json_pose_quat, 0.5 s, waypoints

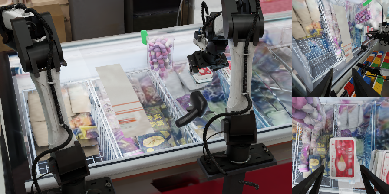R 429 -308 460, 49 4 -87, 5 -100 -1, 85. L 402 194 582, 14 -65 -75, -23 -75 61, 44. Camera -874 312 1351, 78 -25 -58, -30 -95 0
{"right": {"position": [0.429, -0.308, 0.460], "rotation": [0.012, -0.968, -0.025, -0.251], "gripper": 0.085}, "left": {"position": [0.402, 0.194, 0.582], "rotation": [0.340, 0.930, -0.087, 0.106], "gripper": 0.044}}

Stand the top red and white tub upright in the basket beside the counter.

{"right": {"position": [0.425, -0.309, 0.452], "rotation": [0.011, -0.968, -0.024, -0.251], "gripper": 0.086}, "left": {"rotation": [0.339, 0.930, -0.088, 0.108]}}
